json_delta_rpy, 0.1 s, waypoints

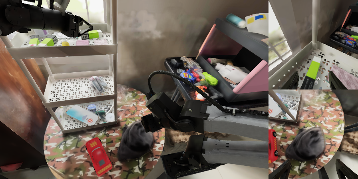R 181 -194 241, 53 11 -84, 22 -97 2, 80. L 423 47 548, 59 -74 -33, -78 -63 2, 54. Camera -89 -7 745, 66 -22 -72, -21 -97 10

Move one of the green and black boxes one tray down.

{"right": {"position": {"x": 3.3, "y": 9.4, "z": 9.7}, "rotation": {"roll": 1.5, "pitch": -0.7, "yaw": 1.6}}, "left": {"position": {"x": 1.9, "y": -1.9, "z": 1.7}, "rotation": {"roll": 0.4, "pitch": -0.7, "yaw": 0.2}}}
